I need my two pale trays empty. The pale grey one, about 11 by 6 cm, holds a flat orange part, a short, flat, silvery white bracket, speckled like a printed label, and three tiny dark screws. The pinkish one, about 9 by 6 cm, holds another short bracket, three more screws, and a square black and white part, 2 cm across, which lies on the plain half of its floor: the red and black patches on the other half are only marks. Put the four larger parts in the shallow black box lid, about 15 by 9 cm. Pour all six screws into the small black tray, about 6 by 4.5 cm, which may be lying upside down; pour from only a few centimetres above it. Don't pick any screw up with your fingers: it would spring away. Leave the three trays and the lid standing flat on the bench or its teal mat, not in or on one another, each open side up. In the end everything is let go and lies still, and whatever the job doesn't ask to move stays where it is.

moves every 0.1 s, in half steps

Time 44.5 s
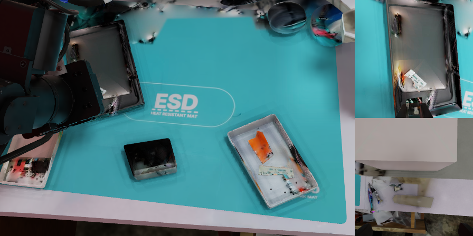C562 R589600318500589546600503495092 L450670347514586549595475517013

L520488509507506495490
L520486509507506495490
L520486509507506495490
L518486510507506495490
L518486510507506495490
L518486510507506495490
L520486509507506495490
L520486509507506495490
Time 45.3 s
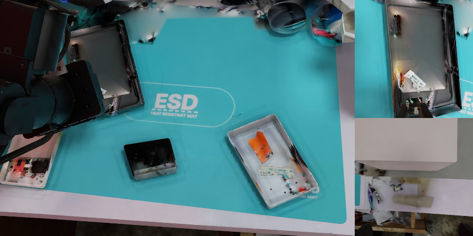C562 R589600318500589546600503495092 L450670348515586549595474516013

L515488508507506495490
L513488508505504495490
L513488506505504495490
L513488506506504497490
L513488506506504497490
L513488506506504497490
L511490506506504497490
L511488508506504497490
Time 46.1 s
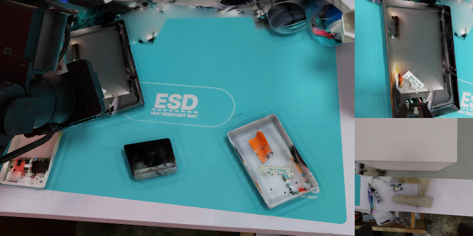C562 R589600318500589546600503495092 L451670348516585550595473516013

L511490506506504497490
L511490506504504497490
L511490504504504497490
L509490505504502497490
L509490505504502497490
L509490505
L509490505
L508500503502502498490
L508508501500502498490
L506514499498502498490
